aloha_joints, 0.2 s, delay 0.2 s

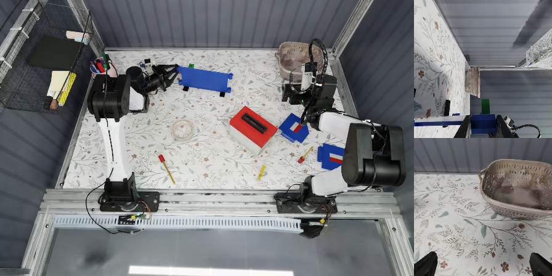R joints -2 82 36 19 -8 -2, 411 -298 133, 89 11 -44, 10 -99 -5, 91. L joints 0 132 63 69 51 -90, 520 169 109, 62 -78 1, -2 -1 100, 23. Camera -196 23 840, 47 2 -88, 1 -100 -1
[-0.005, 2.295, 1.108, 1.210, 0.891, -1.571, 0.26, -0.043, 1.425, 0.626, 0.331, -0.145, -0.030, 1.00]

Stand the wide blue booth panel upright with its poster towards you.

[-0.014, 2.141, 1.129, 0.952, 0.887, -1.510, 0.00, 0.017, 1.216, 0.941, -0.189, -0.231, -0.215, 0.77]
